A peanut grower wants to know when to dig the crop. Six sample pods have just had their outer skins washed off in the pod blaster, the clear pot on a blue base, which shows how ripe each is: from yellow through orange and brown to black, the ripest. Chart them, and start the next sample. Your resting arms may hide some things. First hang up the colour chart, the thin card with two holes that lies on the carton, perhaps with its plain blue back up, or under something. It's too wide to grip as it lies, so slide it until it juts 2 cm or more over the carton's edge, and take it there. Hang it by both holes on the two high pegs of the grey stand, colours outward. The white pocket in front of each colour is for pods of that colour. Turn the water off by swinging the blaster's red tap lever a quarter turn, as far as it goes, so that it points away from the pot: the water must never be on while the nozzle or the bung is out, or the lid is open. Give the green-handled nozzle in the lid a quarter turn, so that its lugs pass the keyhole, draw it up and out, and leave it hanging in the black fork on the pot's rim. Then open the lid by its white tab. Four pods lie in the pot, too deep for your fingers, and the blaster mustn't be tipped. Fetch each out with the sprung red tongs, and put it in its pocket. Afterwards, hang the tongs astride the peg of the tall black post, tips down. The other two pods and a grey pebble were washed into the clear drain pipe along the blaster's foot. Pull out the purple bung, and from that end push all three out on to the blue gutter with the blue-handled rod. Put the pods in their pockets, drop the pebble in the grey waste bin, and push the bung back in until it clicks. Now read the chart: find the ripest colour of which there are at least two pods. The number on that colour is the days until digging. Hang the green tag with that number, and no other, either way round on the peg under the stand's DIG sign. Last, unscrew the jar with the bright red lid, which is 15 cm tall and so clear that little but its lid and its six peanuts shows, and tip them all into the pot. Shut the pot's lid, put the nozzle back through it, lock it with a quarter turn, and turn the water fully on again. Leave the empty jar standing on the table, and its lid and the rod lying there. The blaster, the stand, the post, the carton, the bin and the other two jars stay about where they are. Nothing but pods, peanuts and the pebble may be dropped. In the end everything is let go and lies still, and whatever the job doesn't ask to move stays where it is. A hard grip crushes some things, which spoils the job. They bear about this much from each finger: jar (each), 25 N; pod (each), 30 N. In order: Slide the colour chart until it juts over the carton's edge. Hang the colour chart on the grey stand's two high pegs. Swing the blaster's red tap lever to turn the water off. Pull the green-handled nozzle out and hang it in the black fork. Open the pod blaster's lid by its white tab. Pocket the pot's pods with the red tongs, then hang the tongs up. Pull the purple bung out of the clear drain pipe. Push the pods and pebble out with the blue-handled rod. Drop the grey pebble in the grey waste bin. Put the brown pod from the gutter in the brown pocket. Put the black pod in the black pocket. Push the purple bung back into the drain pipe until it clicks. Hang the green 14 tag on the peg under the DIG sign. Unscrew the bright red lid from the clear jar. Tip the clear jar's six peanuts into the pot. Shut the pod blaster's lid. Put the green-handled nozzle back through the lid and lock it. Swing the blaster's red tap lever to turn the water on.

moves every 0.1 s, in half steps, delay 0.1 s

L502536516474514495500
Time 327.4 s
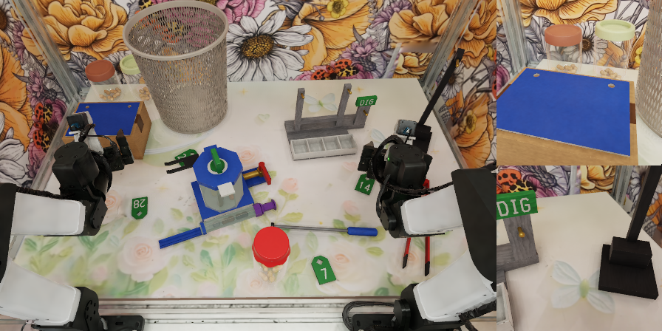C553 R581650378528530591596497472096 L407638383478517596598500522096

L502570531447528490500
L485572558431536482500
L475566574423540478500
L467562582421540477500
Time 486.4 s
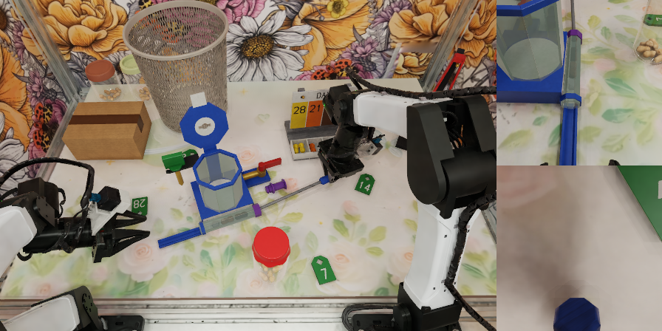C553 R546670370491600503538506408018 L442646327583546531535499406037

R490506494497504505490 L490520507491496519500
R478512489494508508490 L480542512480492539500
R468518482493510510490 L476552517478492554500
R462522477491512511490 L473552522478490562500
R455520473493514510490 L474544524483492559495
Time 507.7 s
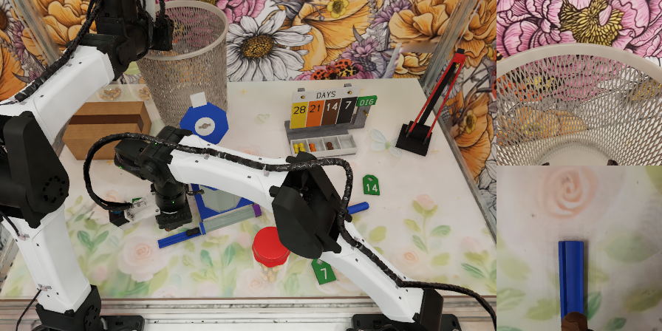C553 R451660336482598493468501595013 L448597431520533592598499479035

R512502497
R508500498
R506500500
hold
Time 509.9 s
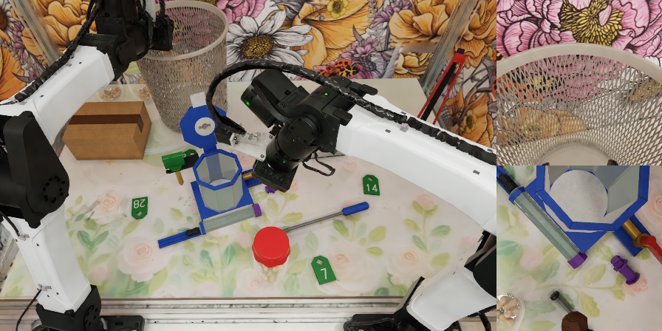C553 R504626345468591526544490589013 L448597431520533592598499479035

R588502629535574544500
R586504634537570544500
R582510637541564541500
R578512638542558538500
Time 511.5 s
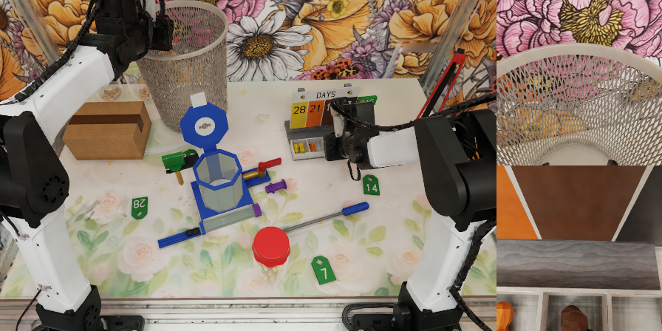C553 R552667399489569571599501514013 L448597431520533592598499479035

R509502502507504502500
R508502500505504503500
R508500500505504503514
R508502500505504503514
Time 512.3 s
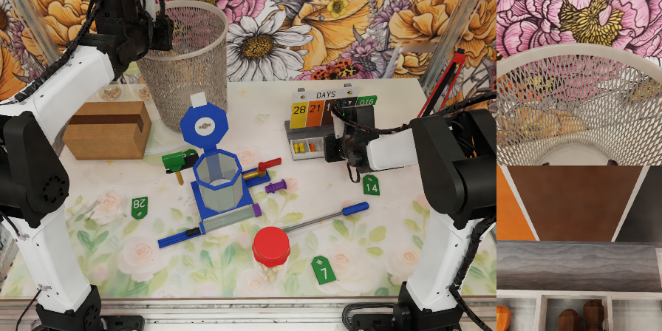C553 R552668399489568573599502513026 L448597431520533592598499479035

R508502498500502500500
R508508492495502497500
R504488478488498493500
R500468465481494491500
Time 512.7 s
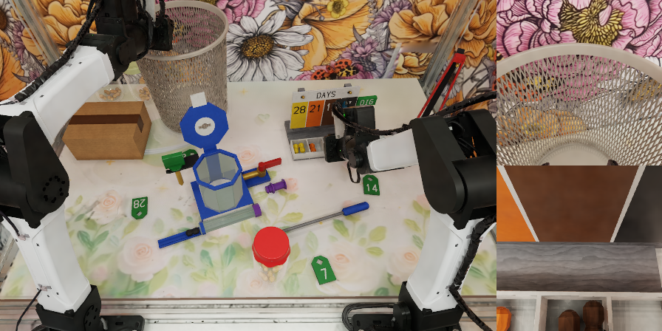C553 R552668399488567573599503513026 L448597431520533592598499479035

R481440424472478483500
R462410396470464475500
R442388377472450473500
R428382369473444472500
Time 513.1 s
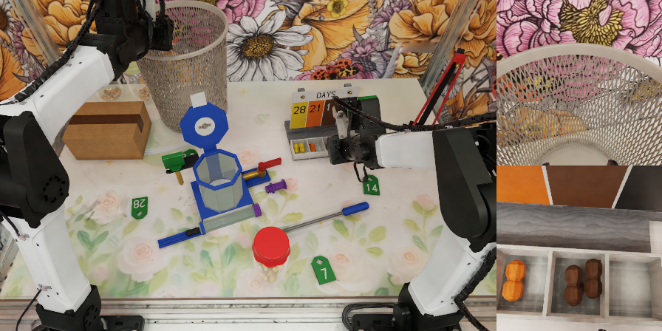C553 R551660389488576564598499520026 L448597431520533592598499479035

R425392361471440471500
R434402354468442467500
R435410350469440465500
R438414345471440464500
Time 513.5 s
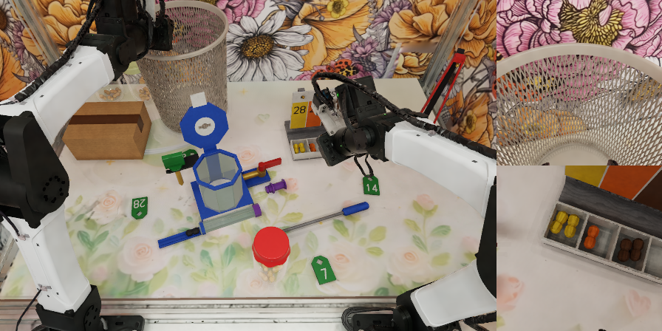C553 R539642373481582554589490545026 L448597431520533592598499479035

R438422341473438464500
R442428338475438463500
R442434338475436463500
R444440337478436465500
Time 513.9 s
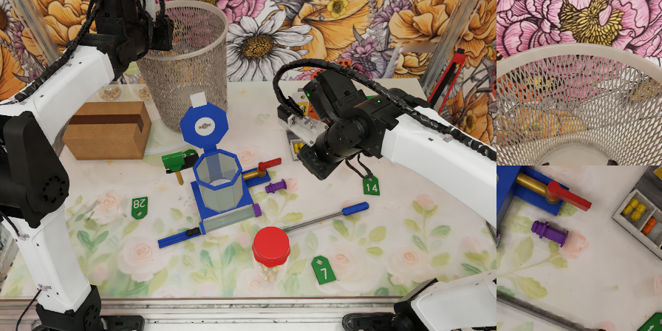C553 R525629353479590539568485572026 L448597431520533592598499479035

R432448349480430466500
R419460359482426466500
R394502397484424467500
R376534427487424468500
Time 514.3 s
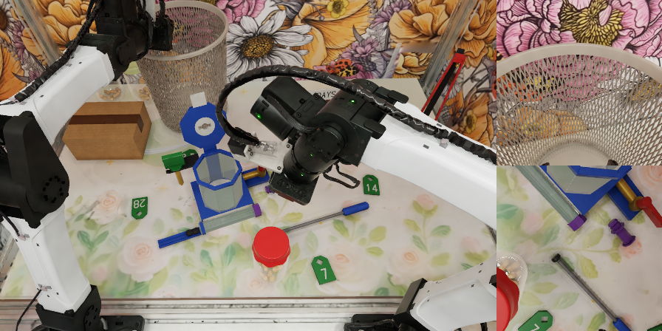C553 R508621333478594525536484592026 L448597431520533592598499479035

R379570470488432472500
R383584498489440476505
R394590513490446480500
R392588516491446482500
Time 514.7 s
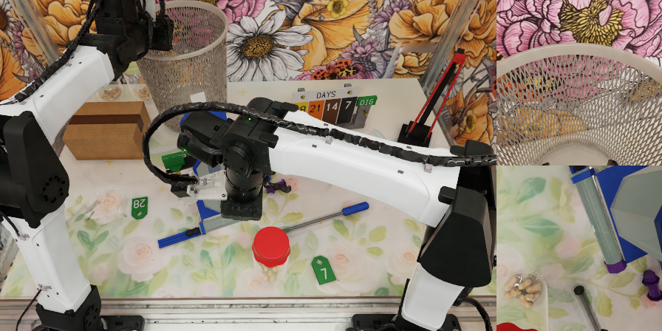C553 R488635331489599514504487599029 L448597431520533592598499479035

R396582508489448484500
R403578502487452483500
R420566498487458485500
R433556492487462485500
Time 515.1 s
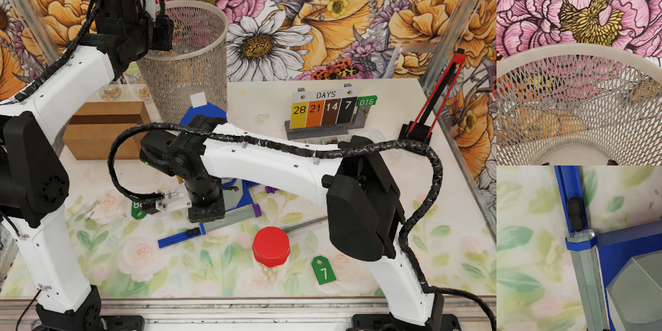C553 R471652338496599509484490598031 L448597431520533592598499479035

R449540487488470487500
R453530486490476493500
R476516482490482493500
R499506473489486491500
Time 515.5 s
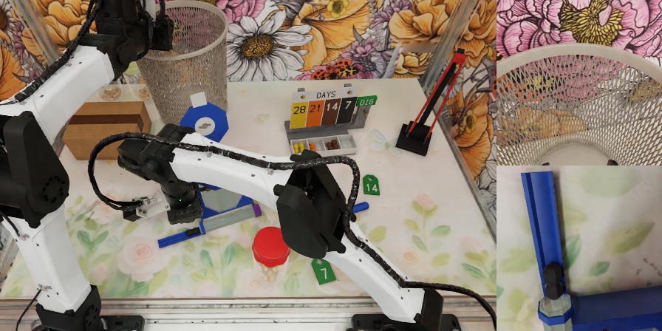C553 R459660342496600508474491596030 L448597431520533592598499479035

R512496468489488491500
R512492468490490493500
R508492469492490494500
R508492469492492494500
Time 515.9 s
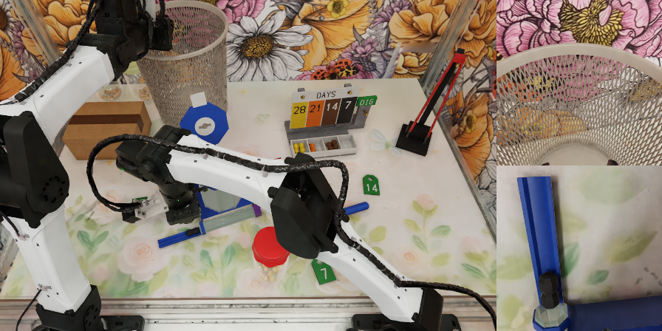C553 R459661342498600507472493596030 L448597431520533592598499479035

R507492473493492496500
R504492478495494497500
R503494487
R500494494
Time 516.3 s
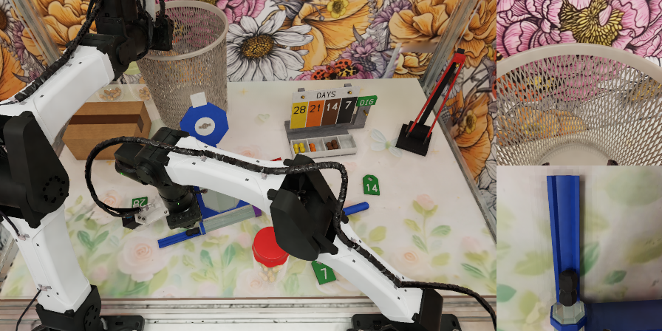C553 R459661339500600504469496595030 L448597431520533592598499479035

R500494500
R499494502
R499494502
R499494502
R499494502
R499494502
R499494502
R499494502
R499494502
R499494502
R489518505504500505500
R479542508505502511500
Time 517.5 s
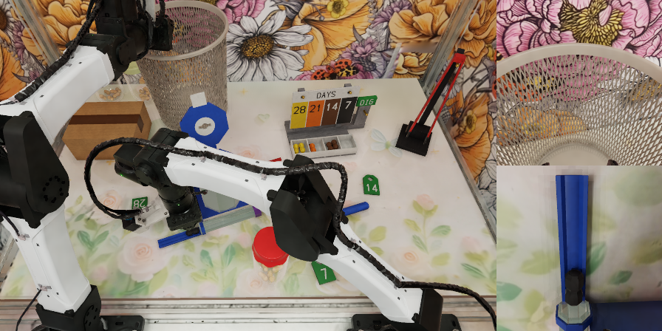C553 R460661338500600503468497595030 L448597431520533592598499479035

R485556504504502507500
R490558503501500504500
R492548502
R498544499500500500500
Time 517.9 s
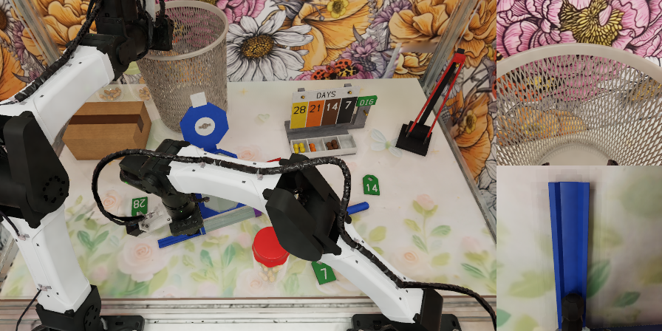C553 R459668338499600504468496595030 L448597431520533592598499479035

R501532496
R501516496499502498500
R503514495
R505512495
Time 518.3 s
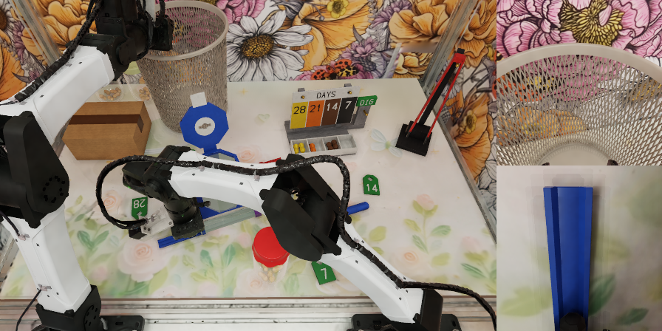C553 R459672338499600504468495595030 L448597431520533592598499479035

R505512496497500497495
R505512496497500497495
R505512496499500496495
R505512496499502496495
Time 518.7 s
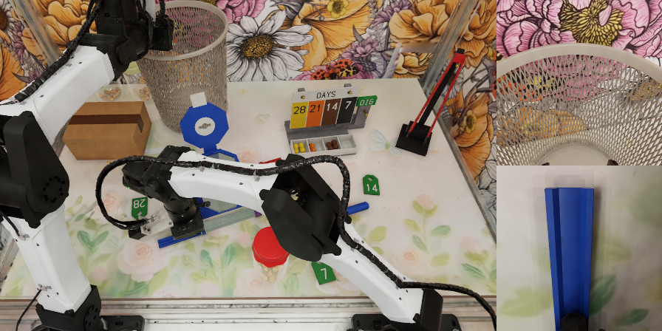C553 R459672338499600504468495595026 L448597431520533592598499479035

R505512496497502497495
R505512496
R505512496
R505512496
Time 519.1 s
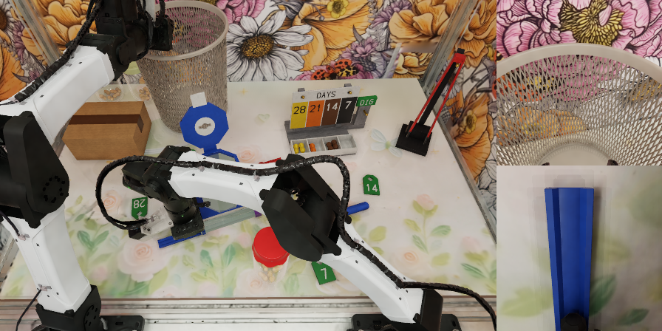C553 R459672338499600504468495595021 L448597431520533592598499479035

R503512497
R503512497499500496495
R503510497499500496495
R503510497499500498495
R501510498499500498495
R502510499499500498495
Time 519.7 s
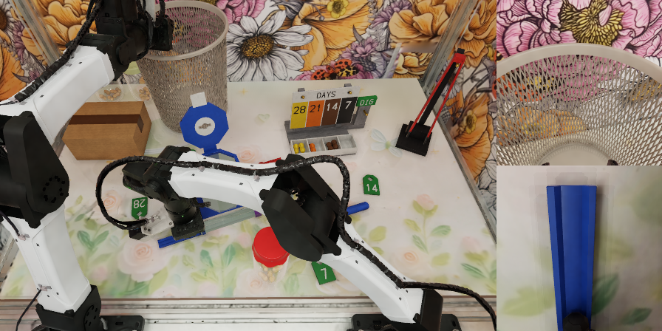C553 R460672338499600504469496595014 L448597431520533592598499479035

R498506501
R498506501
R498506501
R498506501
R498506501
R498506501
R498504501
R498504501
R498504501
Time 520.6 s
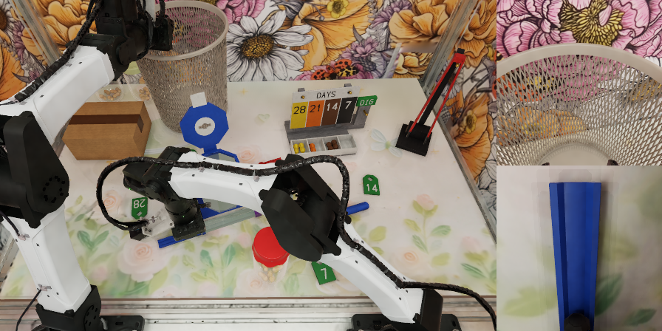C553 R460672338500600504469497595011 L448597431520533592598499479035

R498504501
R498504501
R498504501
R500504500
R500504500
R500504500
R500504500
R502504499
R502504499
R502504499
R509486495499500496500
R518468491495500491500
R516448491496500493500
R514430492
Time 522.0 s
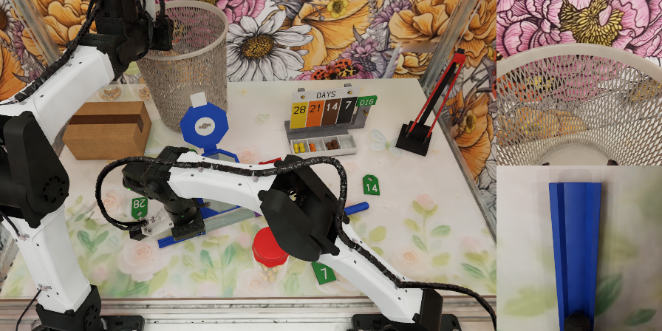C553 R460672338501600503469497595011 L448597431520533592598499479035

R507420496500500500500
R499412502502500508500
R501428504504500507500
R507444502
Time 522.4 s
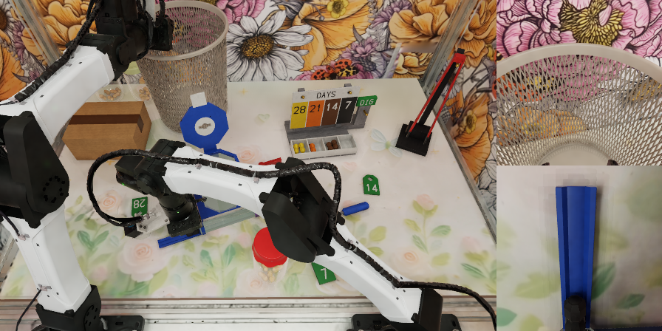C553 R459667338502600503468498595010 L448597431520533592598499479035

R509450502
R507450502
R505450503
R505450503
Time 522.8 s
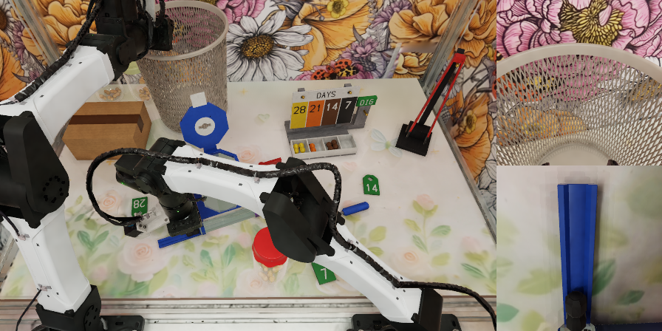C553 R459667337502600503468498595010 L448597431520533592598499479035

R503454503
R504458505
R502462506502500506500
R498464507502500508500
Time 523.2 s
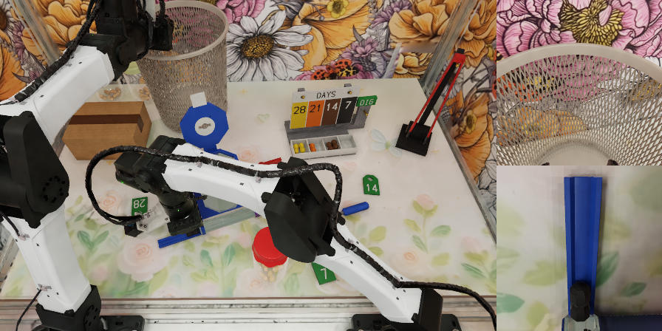C553 R460665337503600502468499595010 L448597431520533592598499479035

R498476507502500506500
R499492504
R501504502
R500510500
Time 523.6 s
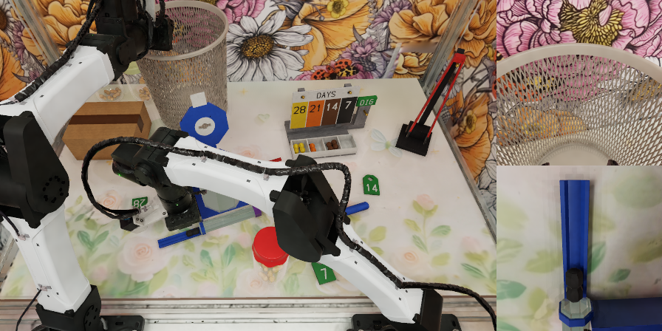C553 R459659337499600504468496595010 L448597431520533592598499479035

R500512500
R499510498
R499510498
R499510498
R500510500
R500510500
R500510500
R491534507501500504515
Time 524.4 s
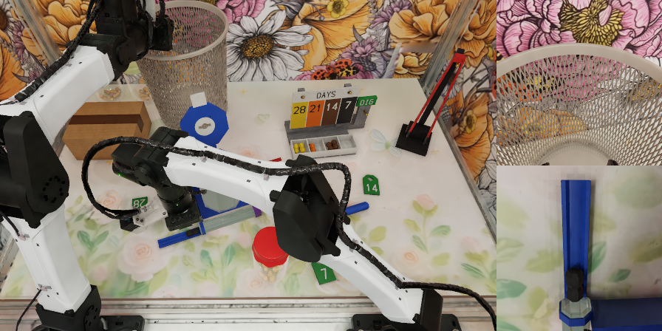C553 R459659337499600504467496594010 L448597431520533592598499479035

R483558515504500507515
R489570512504500505513
R493558510504502505505
R494542510504502505500
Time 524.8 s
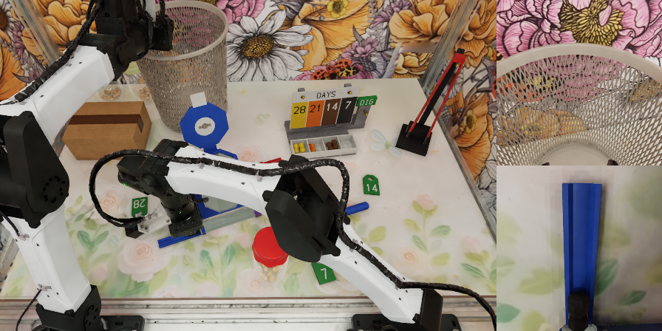C553 R459668337500600503467497594028 L448597431520533592598499479035

R498536509501502504500
R500520506
R502510506500502500500
R504504505
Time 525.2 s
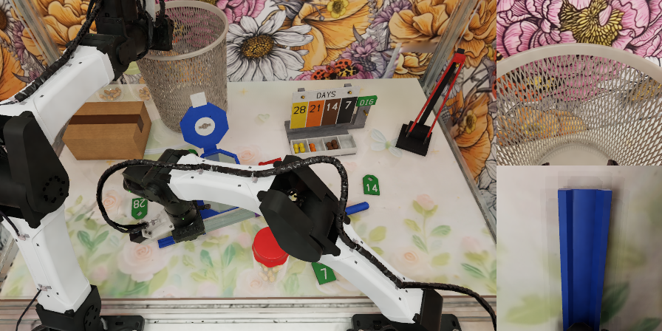C553 R459674337500600503467497594029 L448597431520533592598499479035

R503500503
R501500504
R501500504
R501500504
R501500504
R503502503
R502504501
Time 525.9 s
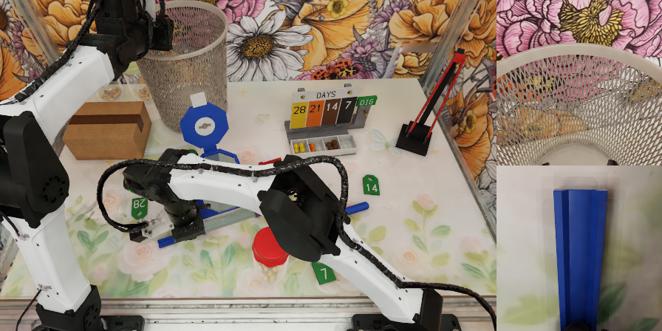C553 R459673338499600503467497594029 L448597431520533592598499479035

R504504501
R502504499
R502504499
R502504499
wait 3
R502504499500500500495
R501504502500500500495
R502504499500500500495
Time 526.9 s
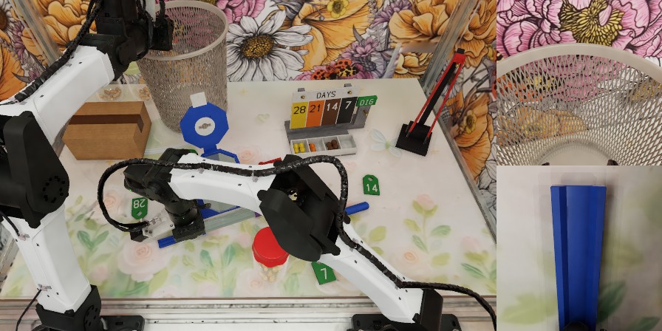C553 R460673338500600503468497595026 L448597431520533592598499479035

R502504499500500500495
R502504499500500500495
R500504500500500500495
R499502502502500499495
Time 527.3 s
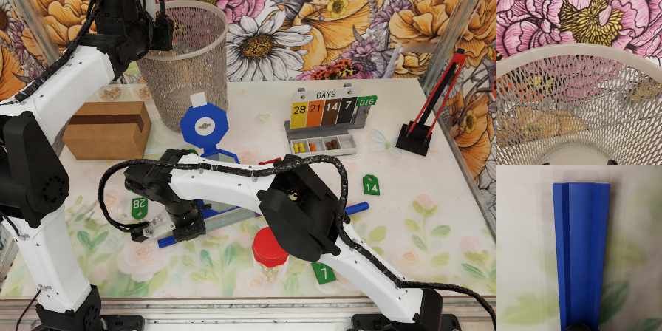C553 R460674338500600503468497595019 L448597431520533592598499479035

R499500502502500501495
R499500502501500502495
hold
hold
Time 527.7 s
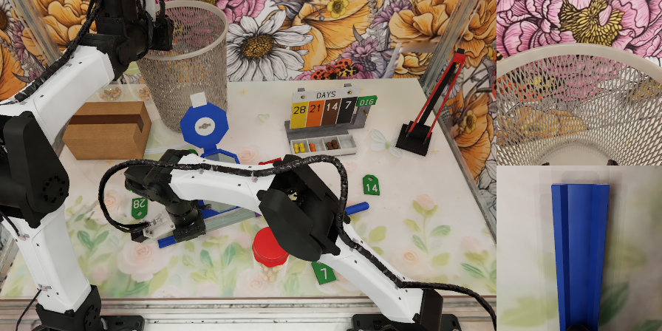C553 R460674338500600503468497595013 L448597431520533592598499479035

hold
R509480495499500496500
R519462493498500492500
R517444493498500492500
R513426494
R500424500502500501500
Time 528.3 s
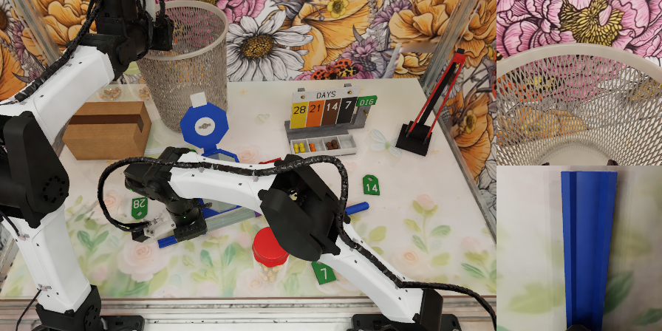C553 R461671337501600502468498595013 L448597431520533592598499479035

R500432500502500501500
R504458499
R502464499
R502474499
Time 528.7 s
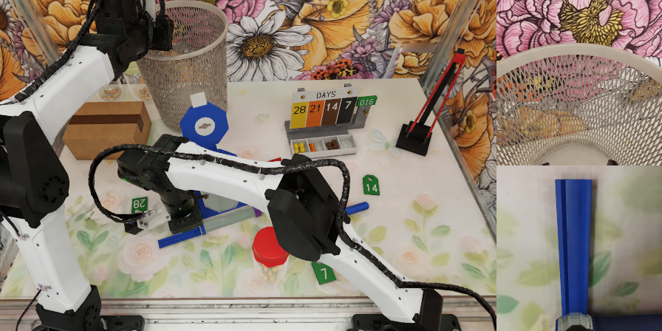C553 R459664338500600503468497595013 L448597431520533592598499479035

R504480499
R502480499
R500480500
R501484502
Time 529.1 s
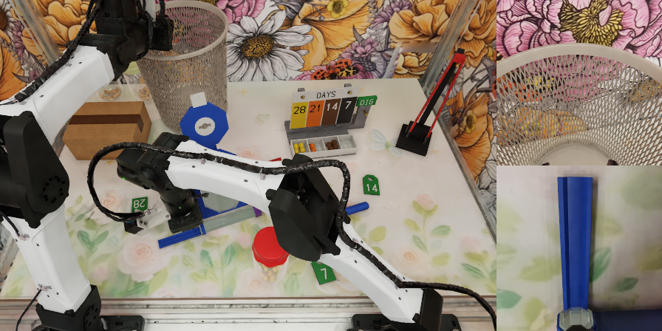C553 R460663338500600503468497595013 L448597431520533592598499479035

R502490499
R502496499
R500496500
R498496501
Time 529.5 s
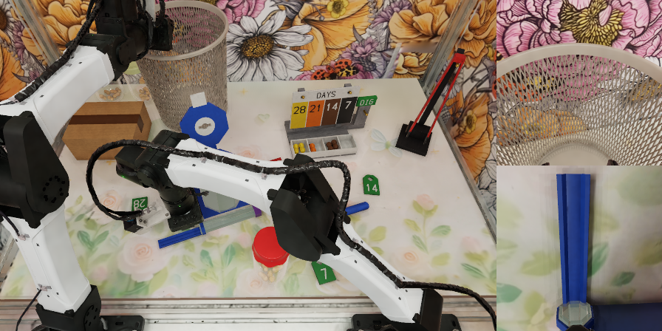C553 R460662338501600503468497595013 L448597431520533592598499479035

R498496501
R498496501
R498496499
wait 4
R515474494501508504500
R529452486502516508500
R560414469503524510500
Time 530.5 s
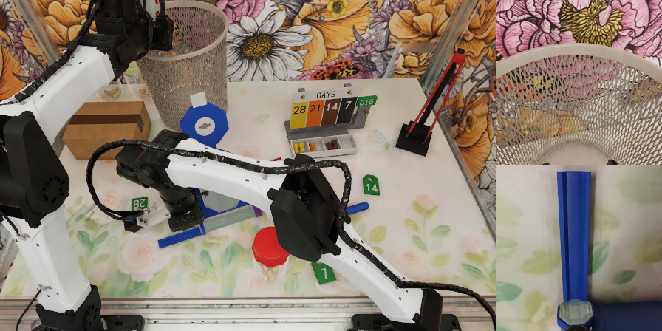C553 R461662337501600503469497595013 L448597431520533592598499479035

R574382460504528513500
R584366458506532513500
R591368454505532511500
R596382456503536510500
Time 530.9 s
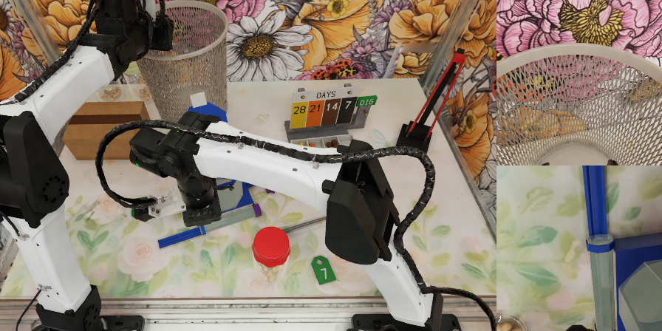C553 R473643332495600506481493598013 L448597431520533592598499479035

R601394461503538510500
R604410493507546519500 L503504497499502502500
R608422521512554528500 L507508494497506503500
R613458568516562535500 L501514460488520510500
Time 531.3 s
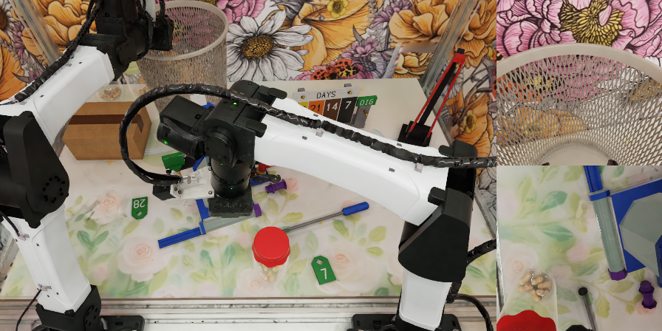C553 R488624327486598511500489599013 L448597431520533592598499479035

R604484602520566540500 L494518427482532516500
R592512621520566540500 L482512376474546520500
R582524629522564540500 L462492344473552522500
R577528632524562541500 L458486329479554522500
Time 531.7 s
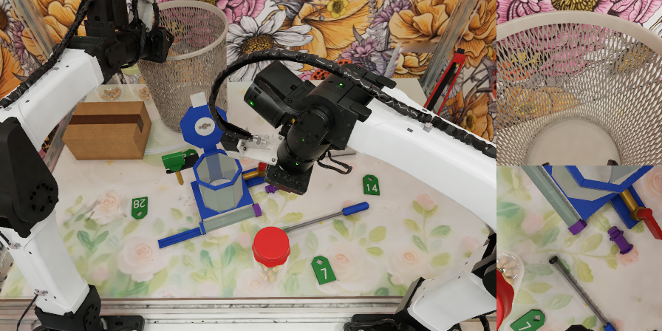C553 R511621340479594525537484592013 L447601421530543585594503466035

R577524634525560543500 L468502326481556522500
R576520638529558544500 L485554336477554523500
R575518641531556545500 L495592350475552524500
R571528642533554543500 L502622358475550522505
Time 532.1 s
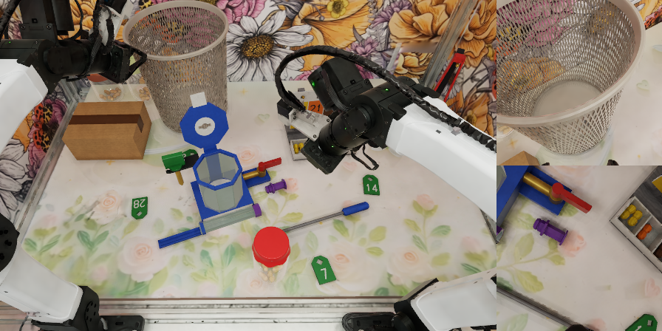C553 R529628359478588541569484570013 L439598397542552575584510446035

R569532643537552542500 L503628362476546519505
R565542644538548539500 L504622366480544518500
R564558644535546536500 L506614367482544518500
R562570640532544533500 L512612374484542517500
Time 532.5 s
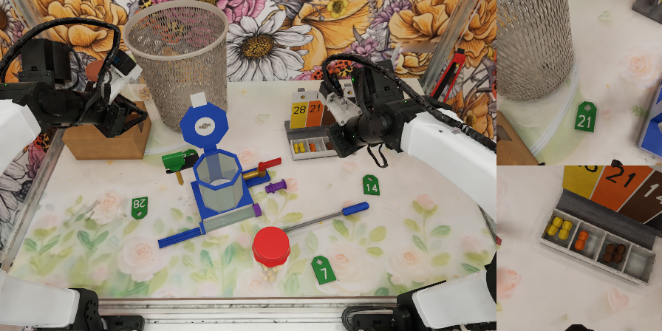C553 R545636377481579558589489544013 L438618377548566558570511430039

R563572634531542531500 L517614377483540515500
R557568621530538527500 L522618379483538513500
R556564609530534525500 L528620384483536513500
R541562586524526520500 L533618389484536511500
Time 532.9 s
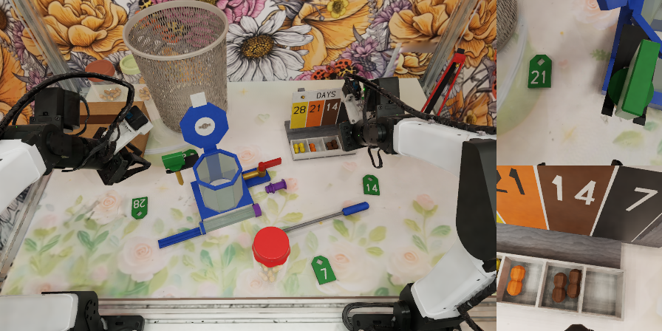C553 R557652393488573567598497522013 L439637359550575543557509418039

R531562566521520515500 L537616394484534511500
R513562538513510509500 L532604408488530510500
R503564518507504504500 L531594419491526511500
R502546506505502503500 L524580439494520508500
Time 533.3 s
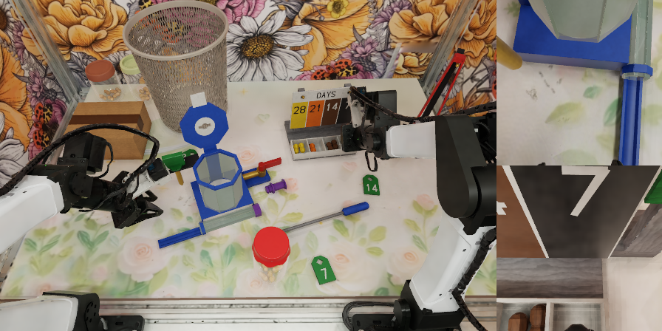C553 R562663401491570571599501512013 L444656342552581527542504409039

R501530502503502503500 L522570452497514505500
R501514502 L513560473499508502500
R501510504 L511556487
R501510504505500503514 L507554490496502499500
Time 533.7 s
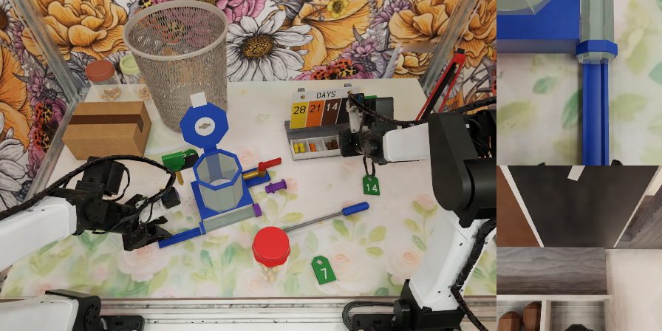C553 R562667400491570570599501512013 L447667335551583522534504406039

R501510504504500501514 L506556486494500500500
R501518496499502502508 L504542478489500499500
R501526489492502502500 L502526477487500499500
R495504476484508509500 L501512481489500499500
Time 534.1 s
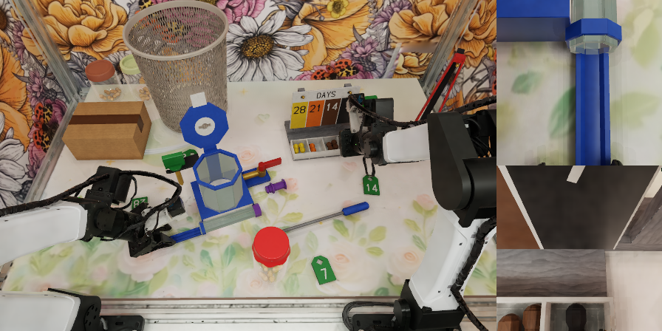C553 R562667401491570571599502512026 L448674335551584520533503406039

R490478465477514515500 L500510479491500498500
R465472450465530531500 L500510479491500498495
R443466439455544546500 L500510479489500499495
R420472431450554551500 L500510479490500501495
